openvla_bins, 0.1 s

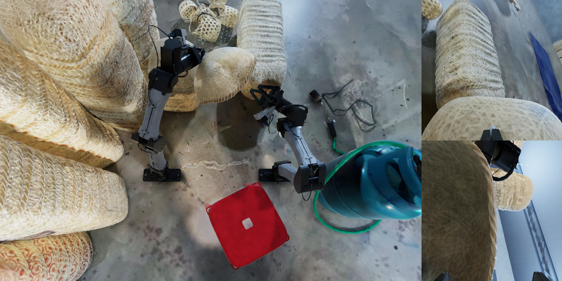R 182 -202 910, -85 -44 -27, 31 -2 -95, 64. L -35 -356 919, 60 -58 55, 64 -7 -77, 4. Camera 1237, 0 -32 -95

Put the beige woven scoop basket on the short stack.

133 128 133 116 123 134 180 127 128 125 131 126 126 0
